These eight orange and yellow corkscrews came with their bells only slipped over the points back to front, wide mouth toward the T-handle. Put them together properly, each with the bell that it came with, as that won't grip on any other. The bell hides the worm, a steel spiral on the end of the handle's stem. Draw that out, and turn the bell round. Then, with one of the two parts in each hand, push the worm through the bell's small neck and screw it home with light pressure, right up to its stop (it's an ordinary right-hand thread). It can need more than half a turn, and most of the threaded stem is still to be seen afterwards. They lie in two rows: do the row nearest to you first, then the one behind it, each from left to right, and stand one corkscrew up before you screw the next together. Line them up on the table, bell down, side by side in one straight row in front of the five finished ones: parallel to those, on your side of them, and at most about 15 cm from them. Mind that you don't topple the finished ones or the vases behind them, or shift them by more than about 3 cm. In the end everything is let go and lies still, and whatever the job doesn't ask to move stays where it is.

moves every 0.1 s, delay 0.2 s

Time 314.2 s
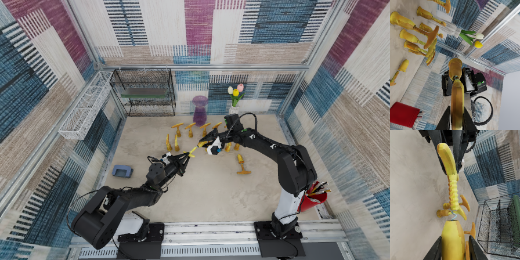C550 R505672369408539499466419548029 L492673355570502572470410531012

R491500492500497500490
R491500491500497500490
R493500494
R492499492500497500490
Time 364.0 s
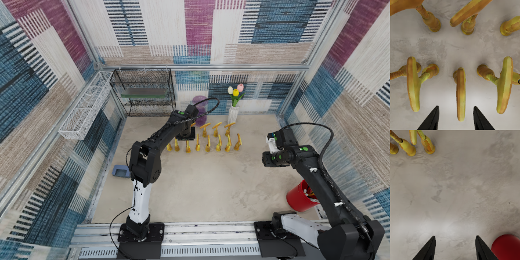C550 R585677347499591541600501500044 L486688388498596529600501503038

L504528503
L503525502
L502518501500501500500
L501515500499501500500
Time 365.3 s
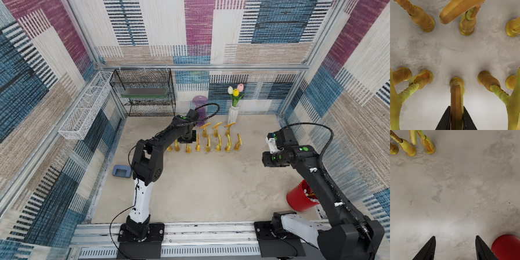C550 R585677347499591541600501500044 L487697390499596529600501503012

L499507496498500501490
L498503497
L498499497497501501490
L499497502
L499494507498501500490
L500495509500501500490
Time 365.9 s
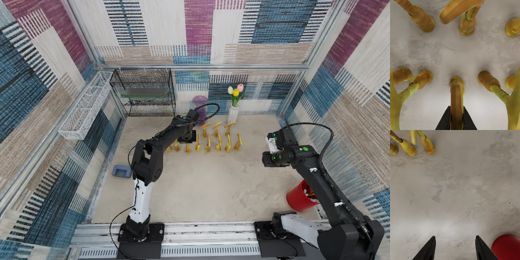C550 R585677347499591541600501500044 L488697390498596528600501503012

L500497509501501499490
L500500506
L500502505
L499505504
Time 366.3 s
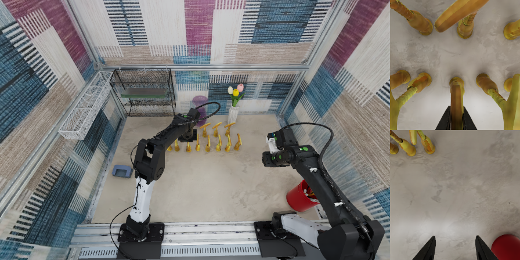C550 R585677347499591541600501500044 L488697392498596528600501502012

L499508504
L498510502
L497511500498500500490
L497511499
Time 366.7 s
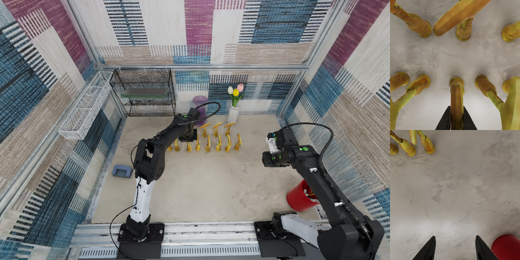C550 R585677347499591541600501500044 L489697392499595530600500502012

L497511499
L497511500
L497511500
L497511499
L497511499
L497511500
L497511500
L497511499498500500527
L497511499498500500527
L497510499498500500521
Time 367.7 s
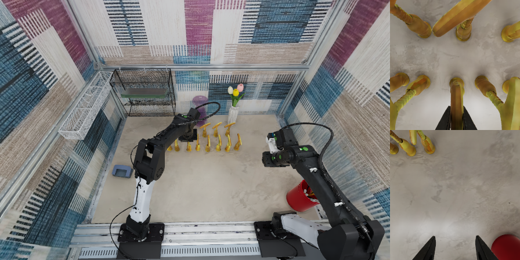C550 R585677347499591541600501500044 L489697392499595530600500502017

hold
L501492503
L502491502
L499483494499501500500
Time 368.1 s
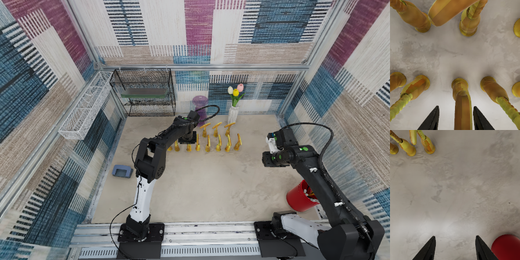C550 R585677347499591541600501500044 L488702392498596527600502503038

L496476486497500502500
L499459487499500500500
L502445489504499499500
L499443476507500498500
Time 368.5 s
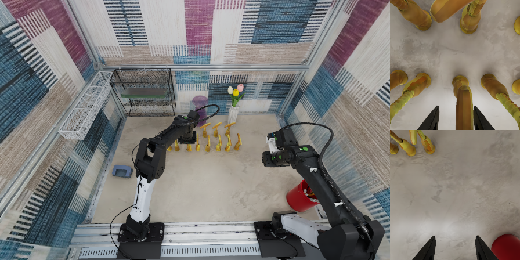C550 R585677347499591541600501500044 L487700390497597524600503502038

L494447461508500497500
L479461446506502499500
L467471446506502500500
L451480449506503501500
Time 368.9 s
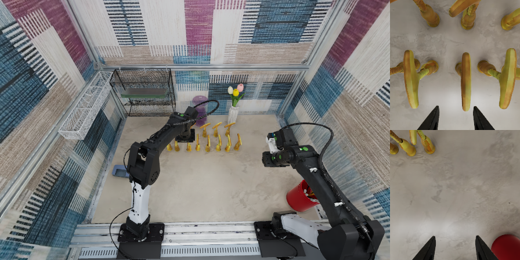C550 R585677347499591541600501500044 L485687383499596528600500501038

L442483451506503501500
L435484452507503500500
L436483452507504500500
L445485456507504499500
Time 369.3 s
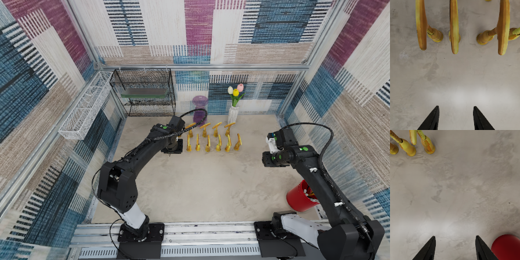C550 R585677347499591541600501500044 L465682362499595531600501500038

L451487461506504499500
L463492471504502500500
L473496478503501500500
L488499487
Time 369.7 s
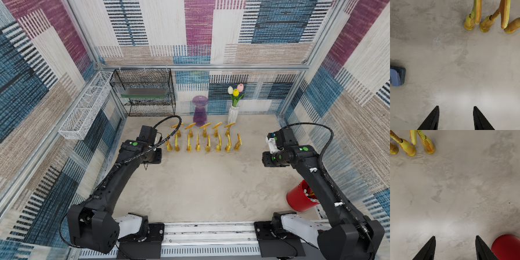C550 R585677347499591541600501500044 L446676349499592539600500503038

L497501492
L502501495
L502501496
L502501496
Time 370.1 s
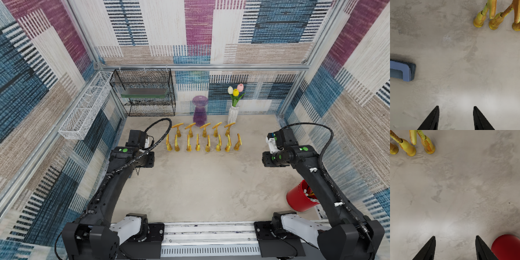C550 R585677347499591541600501500044 L442676347499591541600500502038

L502500497
L501499497
L501499498
hold
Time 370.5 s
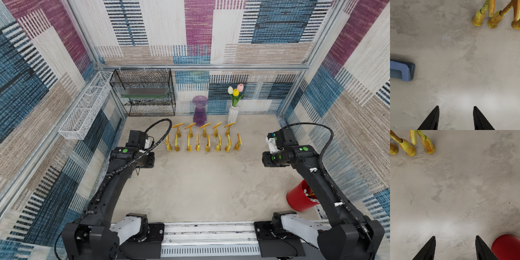C550 R585677347499591541600501500044 L442676347500591540600500502038

hold
hold
hold
hold
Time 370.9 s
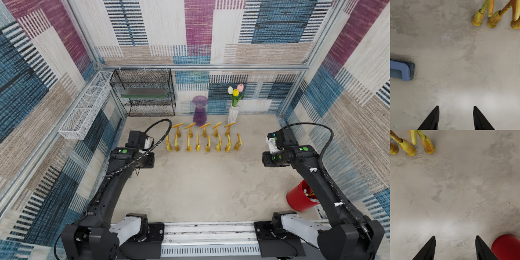C550 R585677347499591541600501500044 L443676346500591540600500501038

hold
hold
hold
hold
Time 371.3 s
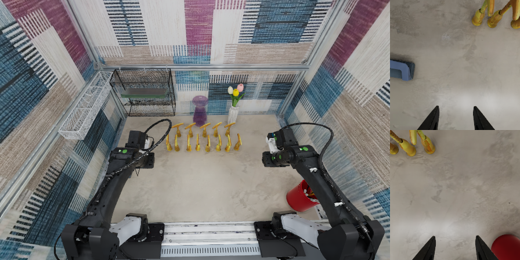C550 R585677347499591541600501500044 L443676346500591540600500501038

hold
hold
hold
hold
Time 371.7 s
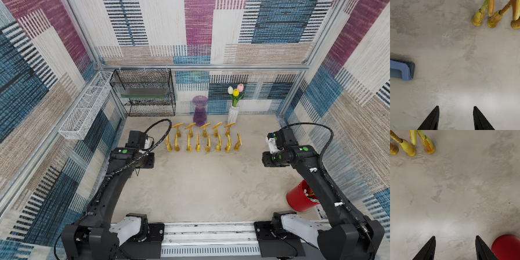C550 R585677347499591541600501500044 L443676346500591540600500501038

hold
hold
hold
hold
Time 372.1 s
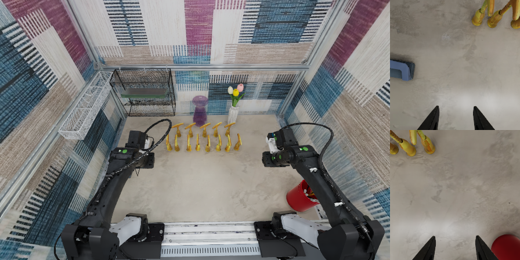C550 R585677347499591541600501500044 L443676346500591540600500501038

done
